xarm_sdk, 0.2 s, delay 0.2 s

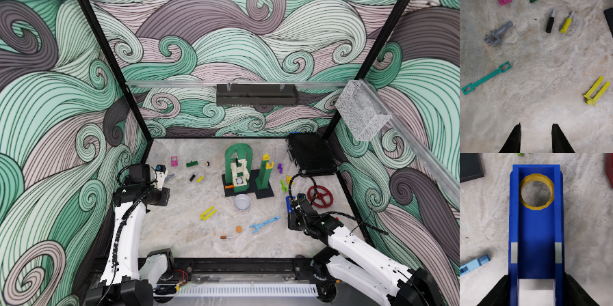R 190 -240 49, 48 -1 -88, -7 -100 -2, 53. L 235 324 189, 46 -6 -89, -14 -99 0, 31. Camera -126 57 887, 64 0 -76, 0 -100 0
right.set_servo_cartesian([189.9, -240.0, 48.8, -178.6, -28.8, -4.7])
right.set_gripper_position(489)
left.set_servo_cartesian([234.9, 324.5, 189.0, -179.7, -27.5, -8.4])
left.set_gripper_position(283)

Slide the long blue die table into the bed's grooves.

right.set_servo_cartesian([201.6, -173.0, 99.6, -178.4, -29.2, -0.1])
right.set_gripper_position(116)
left.set_servo_cartesian([235.0, 324.4, 189.2, -179.7, -27.6, -8.4])
left.set_gripper_position(291)
